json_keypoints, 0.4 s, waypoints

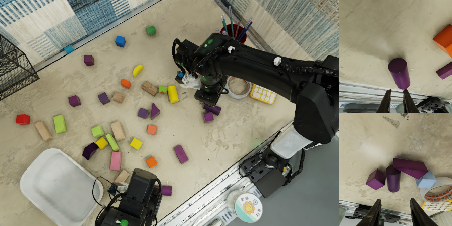R 264 -247 86, -20 -10 -98, 47 -88 -1, 42. L 117 73 61, -6 -31 -95, 59 -78 22, 17. Camera 151 1 762, 22 -15 -96, -57 -82 0
{"right": {"points": [287.1, -235.7, 202.7, 249.1, -219.8, 85.8, 278.1, -274.7, 85.4]}, "left": {"points": [123.5, 110.1, 174.6, 127.7, 58.9, 64.6, 106.0, 87.6, 56.6]}}

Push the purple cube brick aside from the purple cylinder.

{"right": {"points": [287.0, -235.9, 202.8, 249.5, -220.3, 85.8, 277.8, -274.1, 85.4]}, "left": {"points": [124.3, 108.6, 179.5, 128.4, 57.5, 69.8, 109.7, 82.2, 62.2]}}
